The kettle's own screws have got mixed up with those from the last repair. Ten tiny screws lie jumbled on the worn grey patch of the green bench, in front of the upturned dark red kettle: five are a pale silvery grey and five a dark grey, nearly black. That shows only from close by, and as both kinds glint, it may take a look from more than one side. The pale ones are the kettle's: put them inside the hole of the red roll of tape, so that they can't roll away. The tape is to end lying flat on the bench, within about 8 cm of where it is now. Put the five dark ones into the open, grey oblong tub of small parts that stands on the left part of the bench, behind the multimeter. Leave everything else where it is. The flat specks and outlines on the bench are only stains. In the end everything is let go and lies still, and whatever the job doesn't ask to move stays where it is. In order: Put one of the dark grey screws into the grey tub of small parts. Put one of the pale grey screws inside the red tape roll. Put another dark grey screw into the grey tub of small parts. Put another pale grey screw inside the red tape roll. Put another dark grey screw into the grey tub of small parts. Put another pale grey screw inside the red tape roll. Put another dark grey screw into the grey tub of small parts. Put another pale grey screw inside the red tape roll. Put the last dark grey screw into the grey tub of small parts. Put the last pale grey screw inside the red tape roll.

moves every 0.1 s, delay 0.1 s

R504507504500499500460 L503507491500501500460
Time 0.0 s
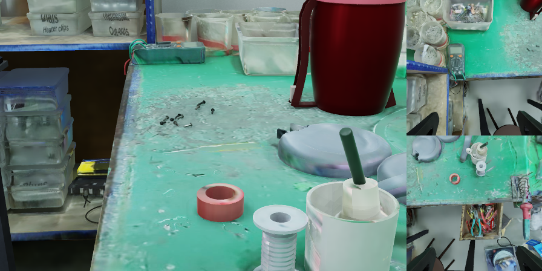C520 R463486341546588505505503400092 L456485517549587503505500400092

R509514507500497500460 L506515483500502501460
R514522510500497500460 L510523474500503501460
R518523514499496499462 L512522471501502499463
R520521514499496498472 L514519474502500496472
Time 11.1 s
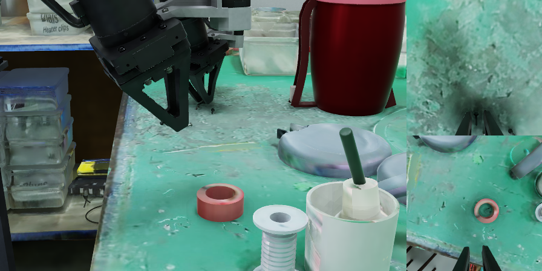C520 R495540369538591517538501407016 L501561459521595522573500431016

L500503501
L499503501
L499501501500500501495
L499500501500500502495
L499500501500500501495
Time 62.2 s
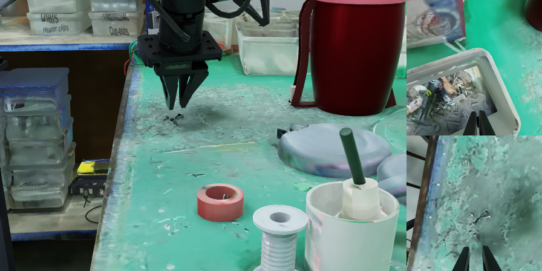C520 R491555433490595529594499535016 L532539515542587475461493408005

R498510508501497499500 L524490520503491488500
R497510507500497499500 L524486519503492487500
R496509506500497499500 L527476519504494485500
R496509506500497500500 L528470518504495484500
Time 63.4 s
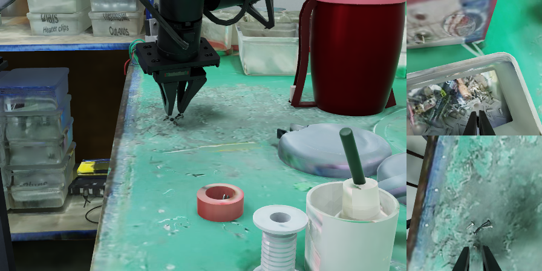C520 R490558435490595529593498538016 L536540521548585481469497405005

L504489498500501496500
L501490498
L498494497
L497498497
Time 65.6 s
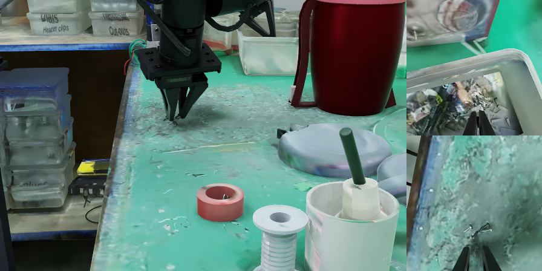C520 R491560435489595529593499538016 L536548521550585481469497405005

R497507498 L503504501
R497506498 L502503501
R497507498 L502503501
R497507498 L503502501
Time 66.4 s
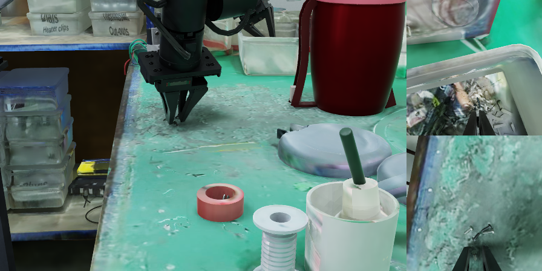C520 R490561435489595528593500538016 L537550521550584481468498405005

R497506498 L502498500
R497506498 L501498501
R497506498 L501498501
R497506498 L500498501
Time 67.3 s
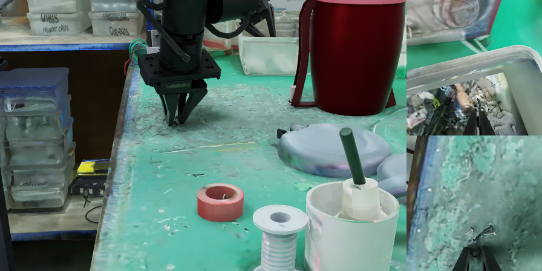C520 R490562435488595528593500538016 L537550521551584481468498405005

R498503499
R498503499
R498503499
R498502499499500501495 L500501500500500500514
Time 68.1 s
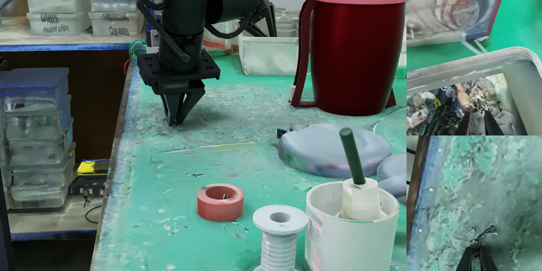C520 R490562434488595528593501538010 L537550521551584481468498405017

R501501499500500500495
R501501500500500500495
R501501500500500500495
R501501500500500500495
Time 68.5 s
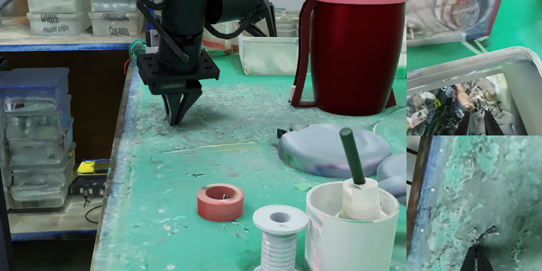C520 R489562434487595528593501538005 L537550521552584481468498405017

R501501500500500500508
R502491500500500499500 L500488500
R502481501501500498500 L500477500500500499500
R503462501502500496500 L499456498501503499500
R502443501503500495500 L497438496502507498500
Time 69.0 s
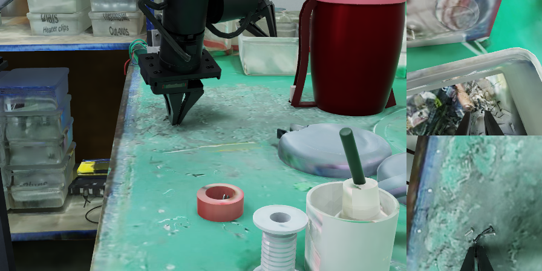C520 R490561435488595528593500538005 L537548521552584481468498405017

R502436496503502496500 L489443483502511499500
R500436490502504497500 L477466471501513502500
R496441484500506499500 L466493461500514508500
R497448474500509500500 L466506453500516508500
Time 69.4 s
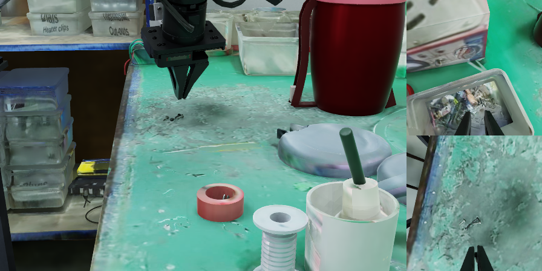C520 R492552436491595531593496538005 L537528519557580481461506408017

R502450466500512499500 L469508451500517506500
R504452460501514498500 L471508453500517504500
R504456468501512497500 L483503468499512500500
R506461470502512496500 L487500469500512498500
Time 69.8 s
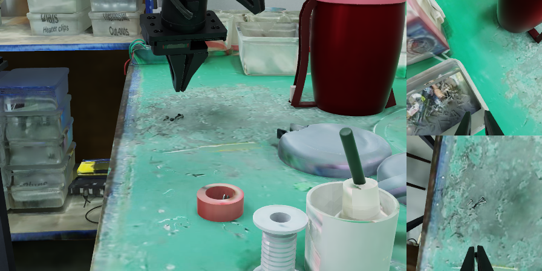C520 R492547427490595529595501530005 L527531504546585474447503415017

R508466472503512494500 L486501467500513498500
R508471467502514495500 L482503460500515499500
R511468475503512493500 L486502466499513499500
R515466475504512491500 L486503464499513499500
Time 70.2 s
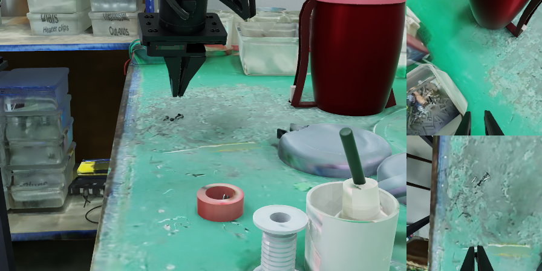C520 R493546418490595528598504520005 L521532495543585471437505422017

R513467474504513491500 L484506465499513499500
R511468468503514492500 L480509461500514500500
R512467475503512492500 L485506468499512500500
R513467474503512492500 L486505466499513500500
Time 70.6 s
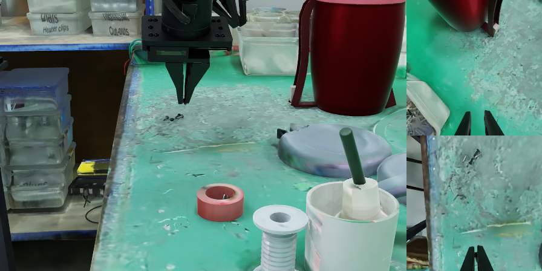C520 R495546409493595529599504510005 L516535485539586467428506431017

R512469473503513492500 L484506465500513500500
R510471467502514493500 L478509461500514501500
R510469474502512492500 L482507468500511501500
R511468473502512492500 L482506467500512501500
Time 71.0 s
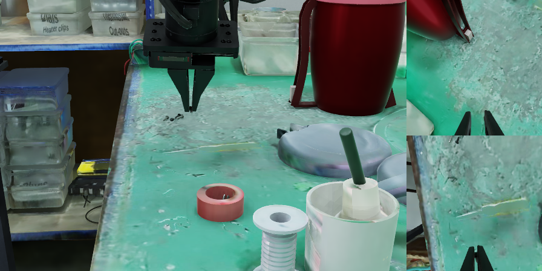C520 R497546401496595530600504500005 L511537474534586463420507440017

R510469472502512492500 L482507467500512502500
R510471467502514492500 L478510463500514503500
R509471472502512492500 L482509470500511503500
R510470472501512492500 L480510468500512503500
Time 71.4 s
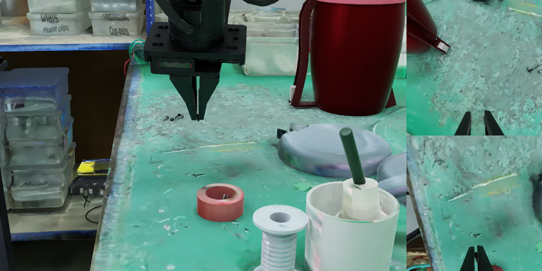C520 R500546392500595530599503490005 L506539464530587461413507451017

R510470472501512492500 L478511467501512504500
R510471468501514493500 L475513463501514504500
R508471472501512493500 L479511470501511504500
R509474472501512492500 L477515471501511505500
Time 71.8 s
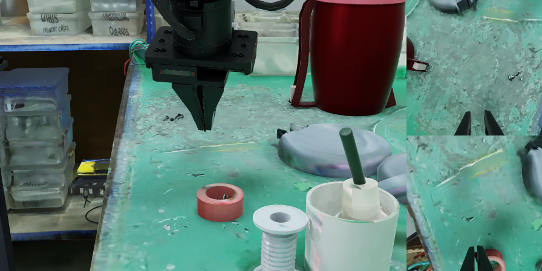C520 R502546384503595530598504480005 L501540453525588459408508462017

R508477473501511492500 L476518471502510506500
R509480469500512492500 L473522467503511507500
R509478475500510492500 L477521473502509507500
R509482480500509492500 L479529478503507507500
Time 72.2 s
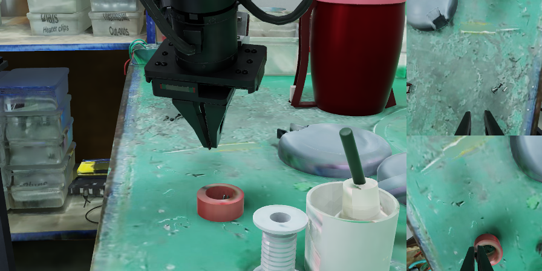C520 R503548376505595529596504471005 L496540443520588457404509473017

R508486487500508492500 L483536485503505508500
R507489489500507493500 L485540488504504508500
R507488489500507492500 L488541490504504508500
R509485489500506492500 L488540490504504508500
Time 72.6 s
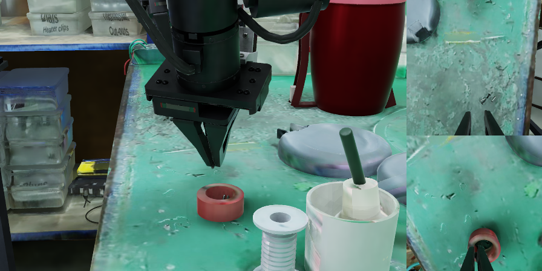C520 R504552373507595529594504467005 L492542438517588456403508478017

R507486491500505493500 L490541494504502508500
R508484493500504493500 L492540498504501508500
R506487495500504494500 L493540500504500507500
R504488495500504494500 L493539500504500507500
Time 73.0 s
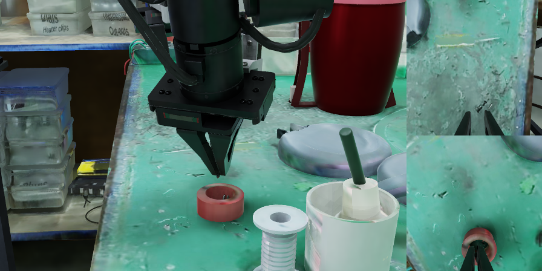C520 R505553371509595529594502465005 L491546435516588456402508481017

R503490495500504495500 L492540500504500508500
R504490495500504495500 L493539499504500507500
R505488495500504495500 L493538500504500507500
R505487495500504495500 L492535501504500508500
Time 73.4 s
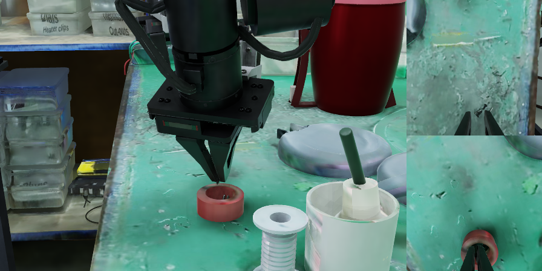C520 R505555371509595529594501465005 L491549435515588456402507481017

R504487494500504496500 L493532501504500508500
R503486494500504496500 L493530501504500507500
R503486494500504496500 L493529501504500507500
R503486495500503496500 L493528501504500507500
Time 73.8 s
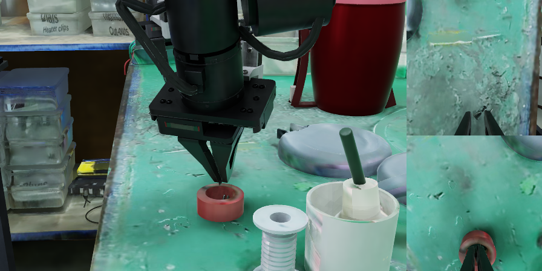C520 R506555371510595529594501465005 L491550435515589456402507481017

R502486495500503496500 L493525502503500506500
R502486496500503496500 L495517502502499505500
R503484497500502496500 L498506502
R504484499500501496500 L498501501
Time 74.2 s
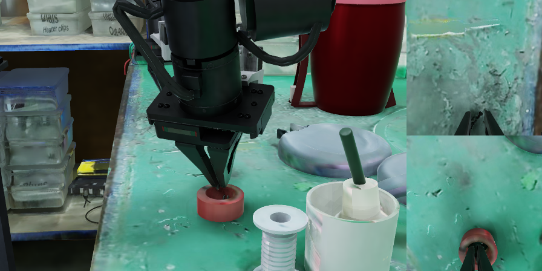C520 R505555370511595529593501463005 L490557435510590458402503482017

R504488500500501496500
R503494500
hold
R499502500
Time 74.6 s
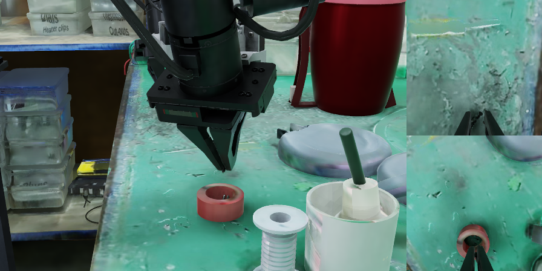C520 R507551370515595529592497462005 L490557435510590458402502481017

R499503500
R499503500
R499503500
R499503501
R499502500
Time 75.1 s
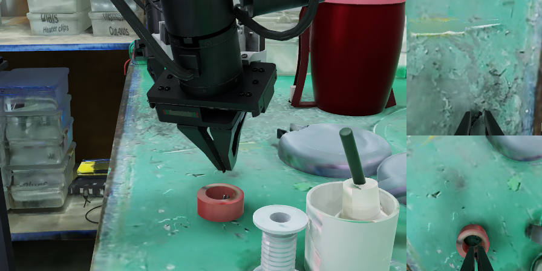C520 R507551370515595529592497461005 L489557435510590459402502481017

R499502500
R499502501
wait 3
R499504500500499502500 L500504501501500500500
R499507501 L499507501501501501500
R499508501 L498508501
R498511501500499503500 L498508501501500501500
R498514501500499504500 L499508501501500501500
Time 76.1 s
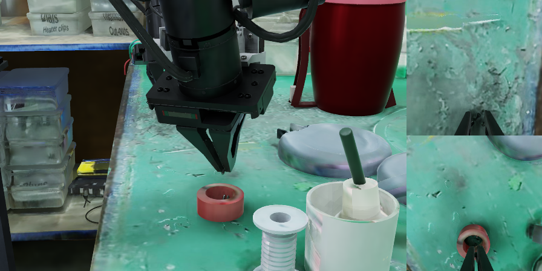C520 R507551370515595529592497461005 L489559435508591459402500481017

R498514501500499504500 L499506501
R498515501500499504500 L498507501
R498517501500499505500 L499506501501500501500
R498517501500499505500 L499505500
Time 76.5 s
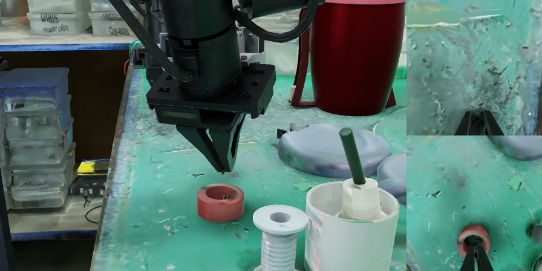C520 R507551370515595529592497461005 L489561435507591460402499481017

R498517501500499505500 L499506501
R499514501500499504500 L500504500
R499512501500499503500 L500503500
R499512501500499503500 L500503501
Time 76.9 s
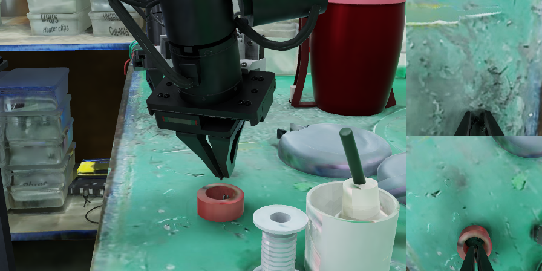C520 R506553370514595529592498461005 L488561435507591460402499481017

R499512501500499503500 L500503501
R499511501500499503500 L500503500
R500506501 L500503500
R502499501 L500503500
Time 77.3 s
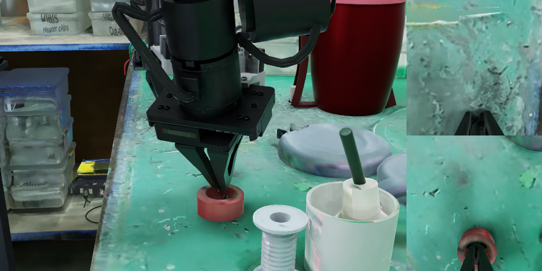C520 R505557370511595528592501461005 L488561435507591460402499481017

R503495501 L500503500
R502496501 L500503500
L500503500
L500503500
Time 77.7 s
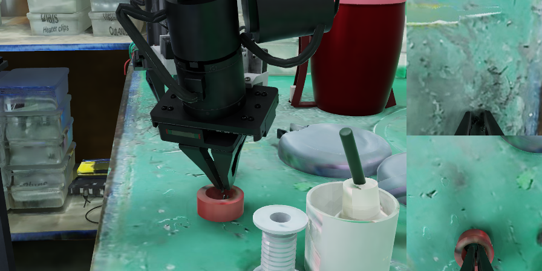C520 R506556370511595528592500461005 L488561435507591460402499481017

L500503500
R499499501500500500514 L500502500501500501495
R499499501500500500513 L500500500501500501495
R499499500500500500507 L500500500501500500495
L499500501500500500495
